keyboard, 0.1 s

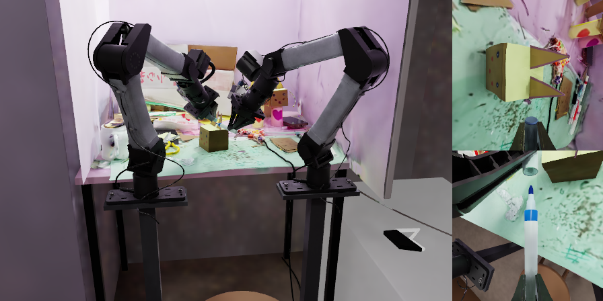R 17 386 1235, -56 81 16, 78 45 42, 10. L -48 382 1336, 33 74 59, 67 -62 40, 13. Camera 510, 0 35 94, 100 0 0

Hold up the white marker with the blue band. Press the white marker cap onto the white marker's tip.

R> x10 L> x13
